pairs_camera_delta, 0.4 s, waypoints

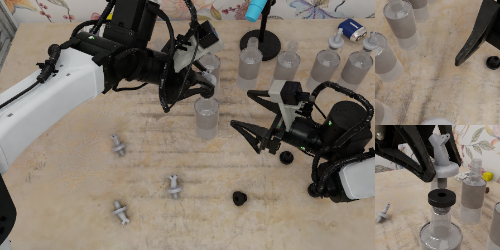R 112 -30 669, -87 -39 29, 49 -76 43, 74. L 35 -85 654, 80 12 59, 24 84 -49, 31. Camera 705, -4 -52 -85

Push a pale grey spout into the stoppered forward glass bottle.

R: grip=+1 | L: position x=+0 y=+2 z=+5 rotation rx=-0.5 ry=-0.7 rz=-0.1 grip=-19
